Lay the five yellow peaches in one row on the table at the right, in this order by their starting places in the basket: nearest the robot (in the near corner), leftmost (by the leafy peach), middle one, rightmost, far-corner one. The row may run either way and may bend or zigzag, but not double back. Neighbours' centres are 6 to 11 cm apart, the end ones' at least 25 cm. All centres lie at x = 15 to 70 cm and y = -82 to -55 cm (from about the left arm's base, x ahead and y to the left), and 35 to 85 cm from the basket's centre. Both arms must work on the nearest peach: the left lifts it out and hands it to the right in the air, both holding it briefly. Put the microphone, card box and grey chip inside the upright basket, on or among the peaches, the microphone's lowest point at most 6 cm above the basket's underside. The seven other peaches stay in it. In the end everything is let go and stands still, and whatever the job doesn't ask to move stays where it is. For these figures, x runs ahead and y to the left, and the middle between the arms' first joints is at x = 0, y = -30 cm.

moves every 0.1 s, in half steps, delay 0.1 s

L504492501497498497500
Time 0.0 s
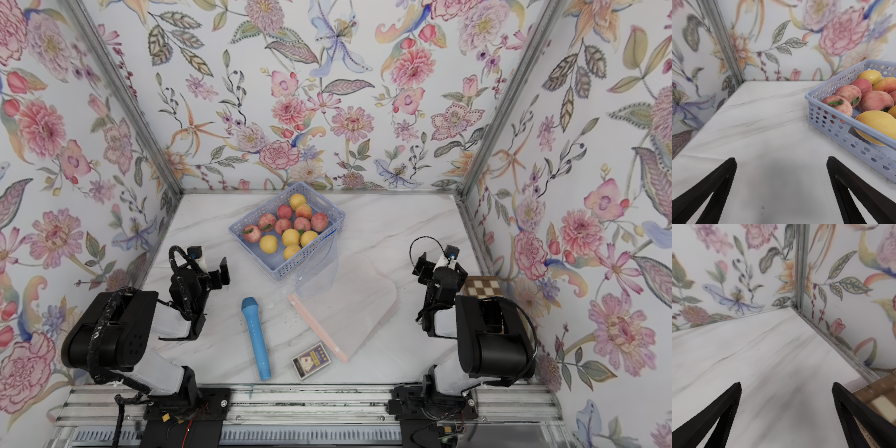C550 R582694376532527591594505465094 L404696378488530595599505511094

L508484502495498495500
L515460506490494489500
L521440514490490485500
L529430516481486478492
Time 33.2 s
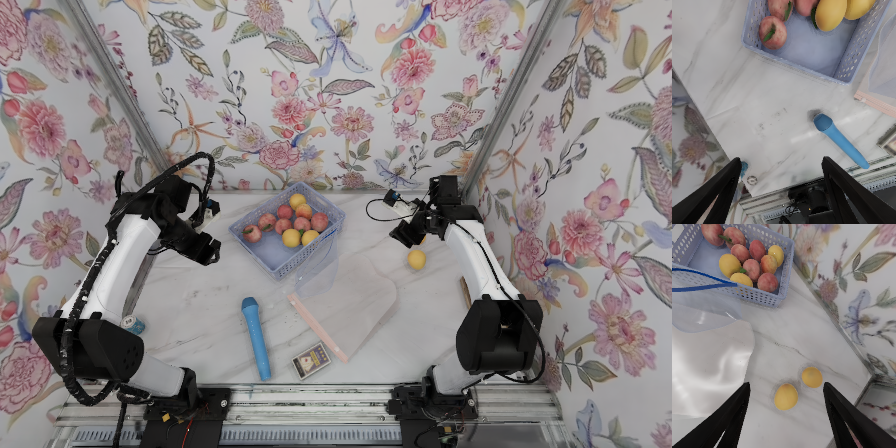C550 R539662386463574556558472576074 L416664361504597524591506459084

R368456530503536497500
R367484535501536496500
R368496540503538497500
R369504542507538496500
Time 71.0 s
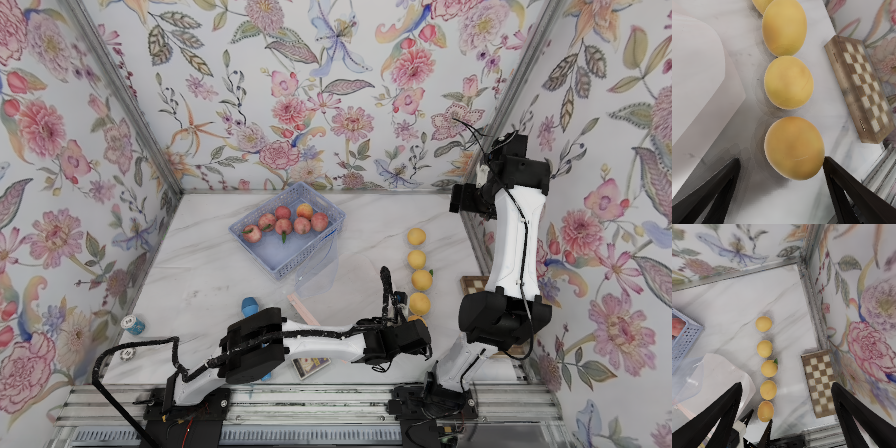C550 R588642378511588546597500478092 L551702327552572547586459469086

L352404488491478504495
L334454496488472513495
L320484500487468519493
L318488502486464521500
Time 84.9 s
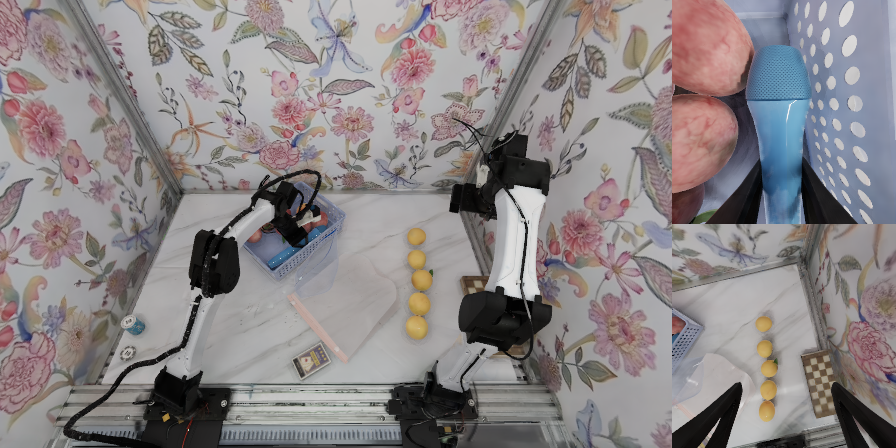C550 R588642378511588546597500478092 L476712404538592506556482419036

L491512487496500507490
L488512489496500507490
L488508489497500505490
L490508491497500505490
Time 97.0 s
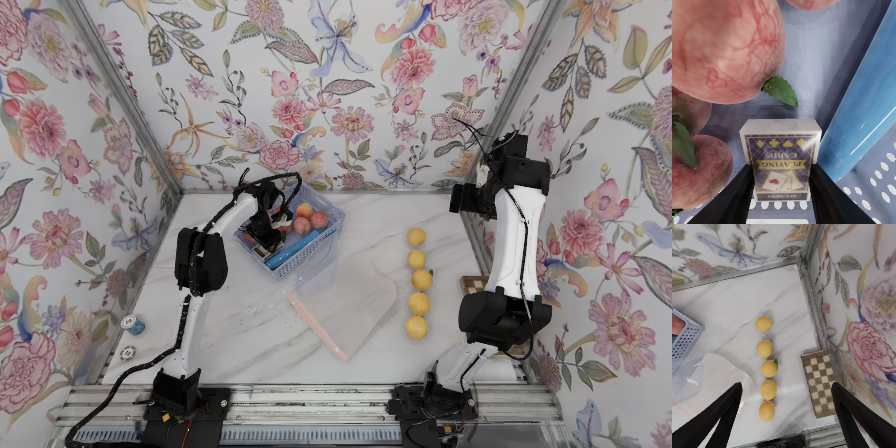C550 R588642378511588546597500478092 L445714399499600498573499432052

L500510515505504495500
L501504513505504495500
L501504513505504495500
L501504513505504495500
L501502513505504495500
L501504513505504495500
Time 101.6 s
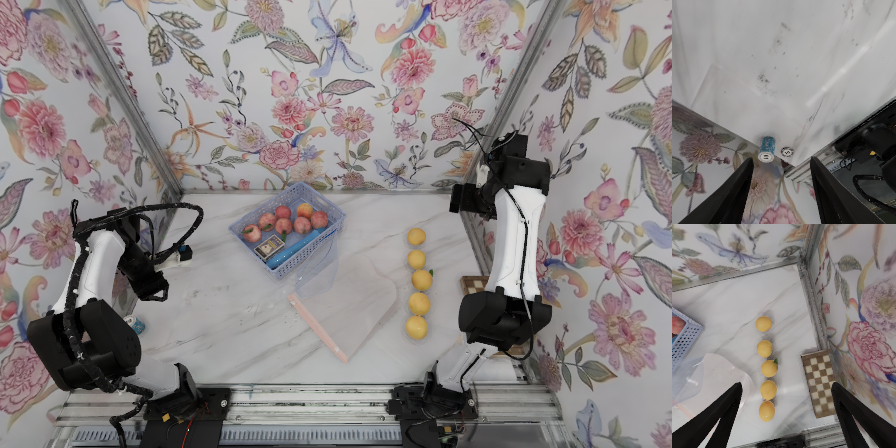C550 R588642378511588546597500478092 L385681340498600497564499423060

L401556412497534510500
L405562421499534510500
L416558441501534511500
L427554456501532513500
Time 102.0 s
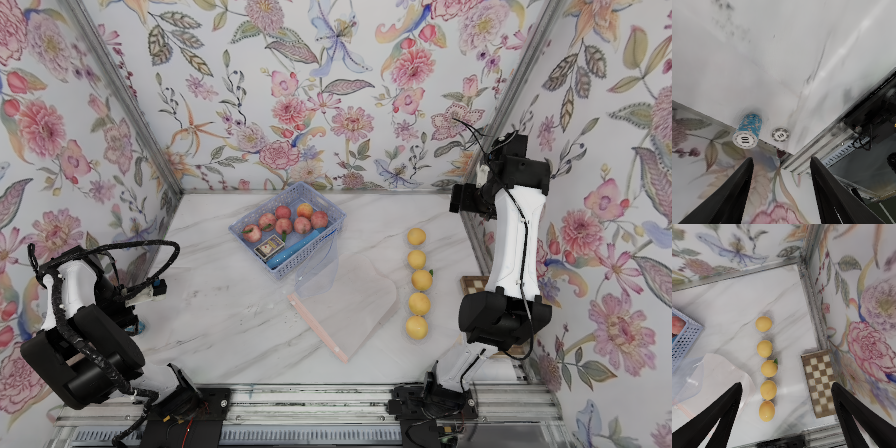C550 R588642378511588546597500478092 L371692322498600492559494419060

L442538477503528511500
L456528488504522509500
L469514498504518507500
L483508502503512505500
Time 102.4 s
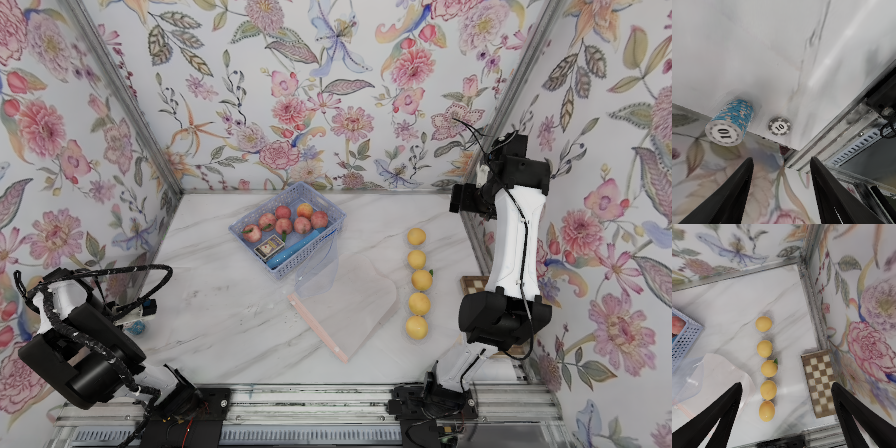C550 R588642378511588546597500478092 L363699316493599492551497414060

L490502506503510503500
L495500505502508501500
L497500503502506501500
hold
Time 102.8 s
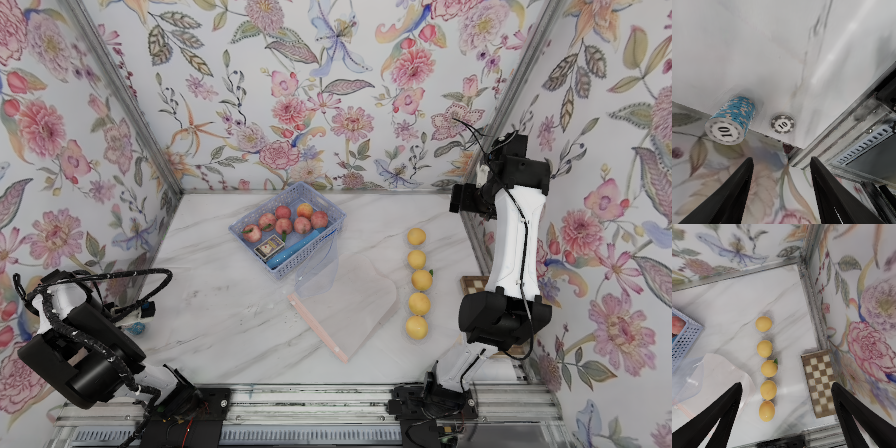C550 R588642378511588546597500478092 L362699316491599493549498413060

hold
hold
hold
hold
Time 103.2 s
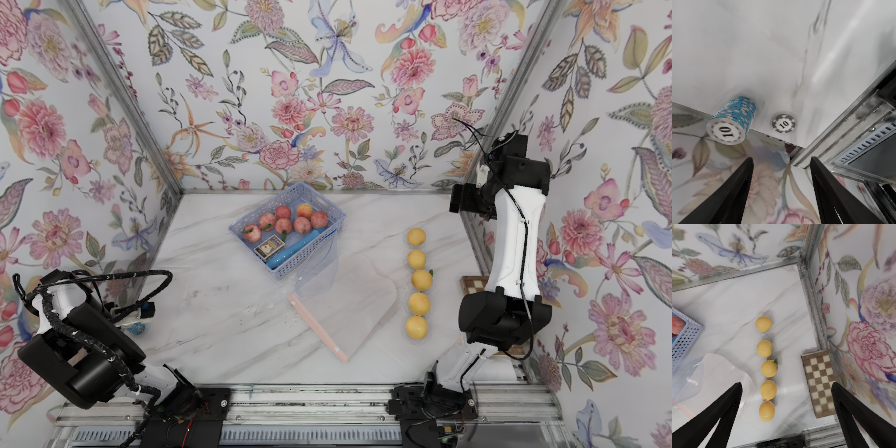C550 R588642378511588546597500478092 L362699317491599493547498412060

hold
L500498500502486499500
L500496500505472497500
L500500500509446496500
L500502500514424495500
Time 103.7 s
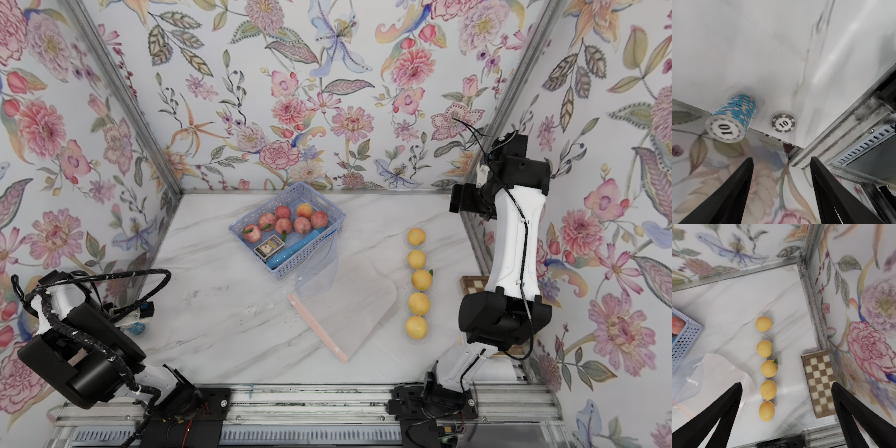C550 R588642378511588546597500478092 L361699316492599493553499415060

L499504502518406496500
L501506502518396496500
L501508504519392497500
L501508504519388497500
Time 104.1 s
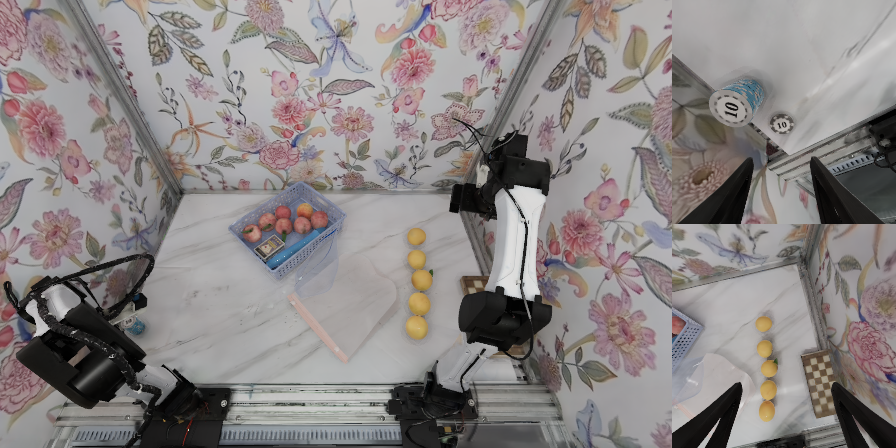C550 R588642378511588546597500478092 L361701315496600497586502449060

L498506506521386497500
L496504507523386500500
L494504509523386500500
L492504508522388502500
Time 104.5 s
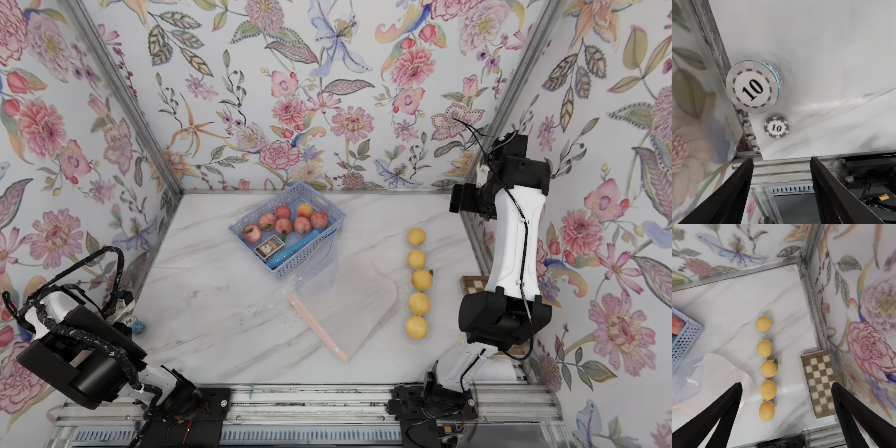C550 R588642378511588546597500478092 L361703314498600502600502499060

L489506510522396502500
L489508510520406503500
L487514511517426505500
L484520512515442504500
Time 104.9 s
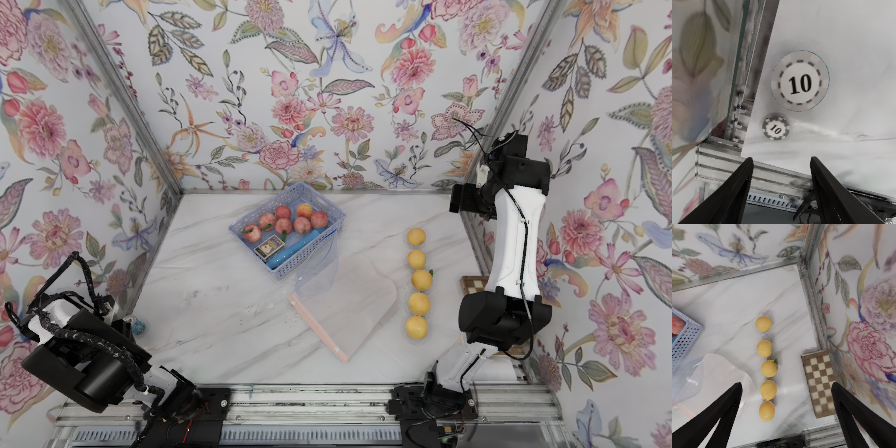C550 R588642378511588546597500478092 L361706314497600506590500543060

L482542512511462505500
L480562511509476506500
L482562512507486506500
L480550513506490508500
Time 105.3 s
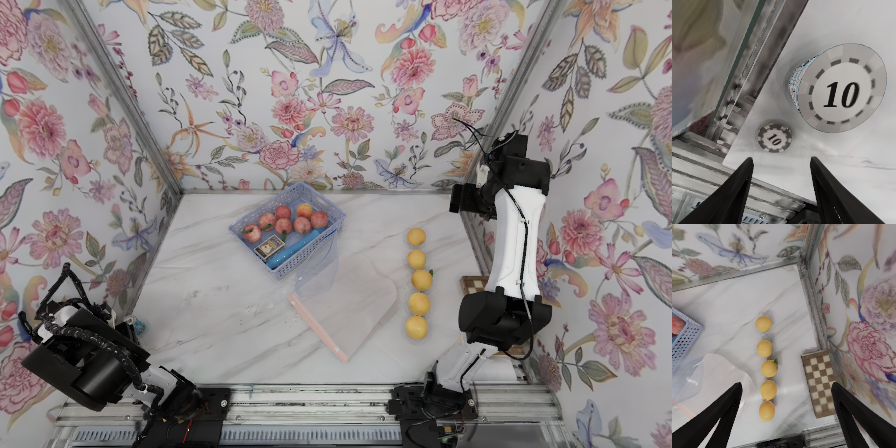C550 R588642378511588546597500478092 L362715313498600507584498554060

L473522516508492510500
L473506516508494510500
L480504511506494508500
L487504509505494503500
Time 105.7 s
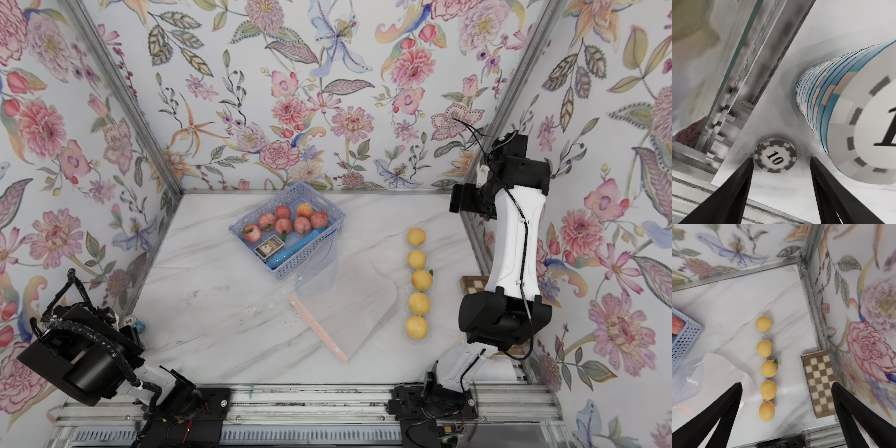C550 R588642378511588546597500478092 L360718314495599509583499556059

L492504508503496503500
L492504506503496503500
L492504506503496503500
L492504506
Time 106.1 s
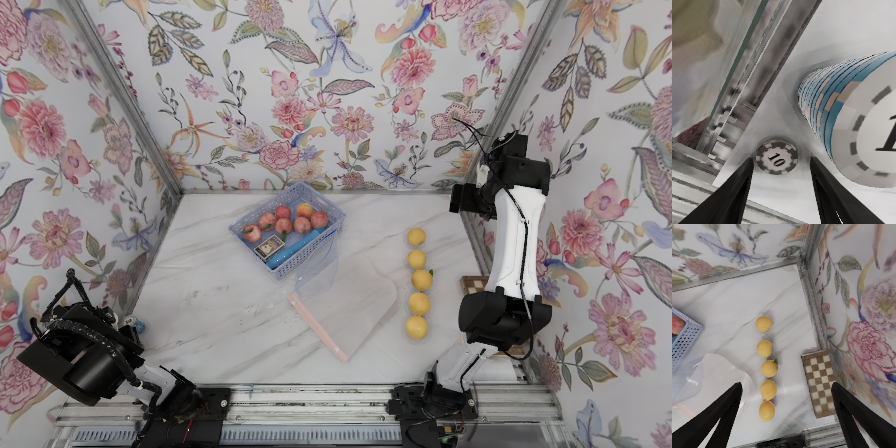C550 R588642378511588546597500478092 L360718314494599509583500556059

L495504505
L495504505
L497504505
L497504503
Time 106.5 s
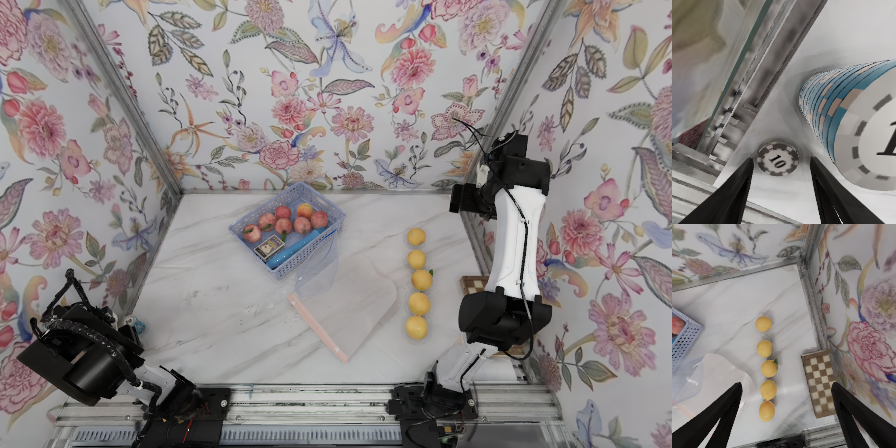C550 R588642378511588546597500478092 L360718314494599510582500557059

L497504503
L497504503
L497504503
L497504503
L497504503
L497504503
L499504502
L499504502
L499504502
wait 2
L499504502500500500470
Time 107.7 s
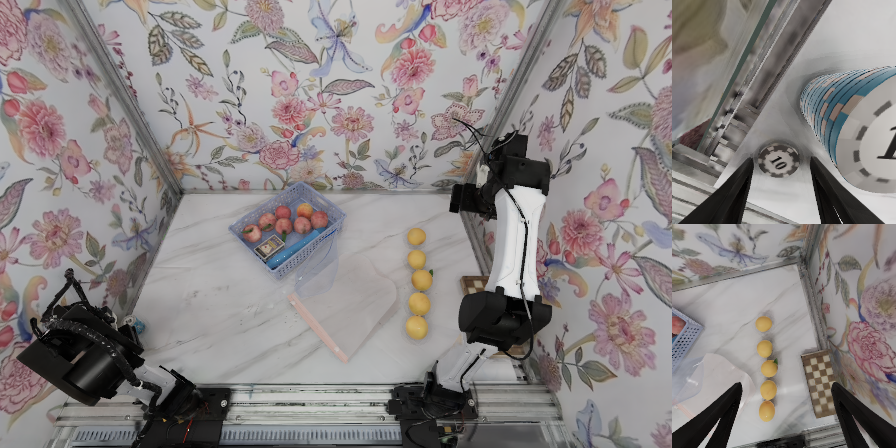C550 R588642378511588546597500478092 L359718315493599510582500557059

L499504502500500500470
L502504499499500498484
L502504499499500498492
L502504499499500498492
